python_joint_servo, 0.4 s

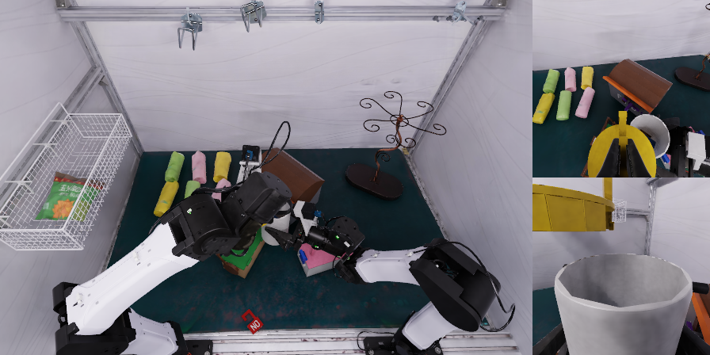R joints 40 92 33 66 -24 1, 284 30 222, 42 90 10, 90 -43 2, 79. L joints -62 80 104 -68 -45 -35, 251 84 389, 86 -11 -50, -13 -99 -2, 7. Camera -133 63 875, 65 -1 -76, -2 -100 0
right.servo_j([0.704, 1.610, 0.572, 1.151, -0.420, 0.025])
right.gripper.move(0.079)
left.servo_j([-1.088, 1.403, 1.807, -1.195, -0.781, -0.610])
left.gripper.move(0.007)

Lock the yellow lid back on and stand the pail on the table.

right.servo_j([0.704, 1.564, 0.600, 0.957, -0.427, -0.110])
right.gripper.move(0.064)
left.servo_j([-1.092, 1.307, 1.749, -1.228, -0.790, -0.623])
left.gripper.move(0.000)
